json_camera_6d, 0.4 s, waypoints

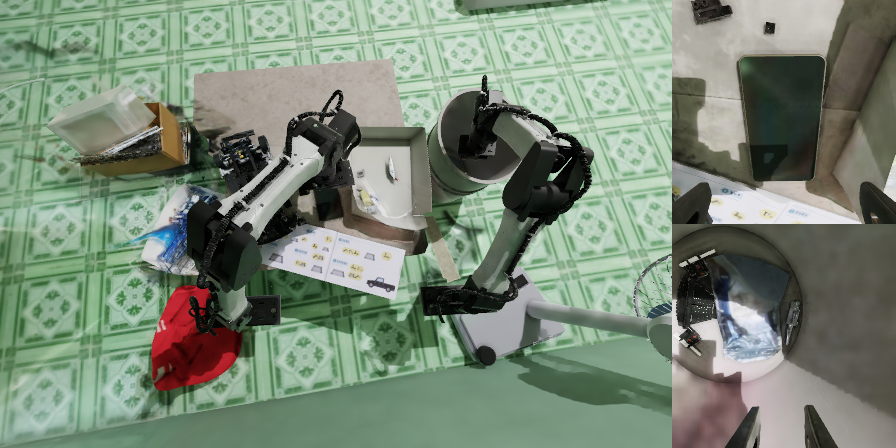R 462 -232 833, 29 15 95, 94 13 -31, 28. L -28 -107 673, 1 17 99, 98 -21 3, 94. Camera 962, 1 -20 -98
{"right": {"position": [0.462, -0.232, 0.833], "rotation": [0.172, -0.980, 0.104, 0.942, 0.132, -0.308], "gripper": 0.028}, "left": {"position": [-0.028, -0.107, 0.673], "rotation": [-0.210, -0.963, 0.169, 0.978, -0.208, 0.028], "gripper": 0.094}}

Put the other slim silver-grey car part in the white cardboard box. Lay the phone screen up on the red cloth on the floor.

{"right": {"position": [0.495, -0.210, 0.905], "rotation": [0.184, -0.975, 0.127, 0.930, 0.131, -0.343], "gripper": 0.027}, "left": {"position": [-0.032, -0.102, 0.676], "rotation": [-0.219, -0.960, 0.172, 0.976, -0.212, 0.058], "gripper": 0.094}}
